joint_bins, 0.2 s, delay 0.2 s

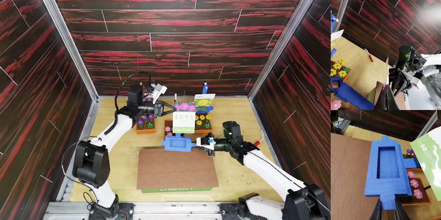R joints 18 70 42 -12 -53 -54, 249 -82 197, 19 90 -40, 95 -6 32, 20. L joints -19 99 80 3 72 -20, 364 17 327, -1 -100 -8, -81 -4 58, 3. Camera -116 53 914, 63 0 -78, 0 -100 0

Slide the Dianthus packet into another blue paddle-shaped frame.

128 128 129 128 127 128 20 130 129 129 122 130 127 0
